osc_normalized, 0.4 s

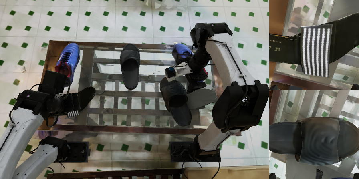R 268 -220 140, -29 21 -94, 93 30 -22, 94. L 176 255 106, 20 5 -98, 25 -97 0, 86. Camera -7 -10 850, 32 -1 -95, 0 -100 1

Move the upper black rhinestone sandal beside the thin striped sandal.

[0.000, 0.000, 0.000, 0.000, 0.000, 0.000, -1.00, 0.034, 0.005, -0.141, -0.001, -0.001, -0.002, -0.82]
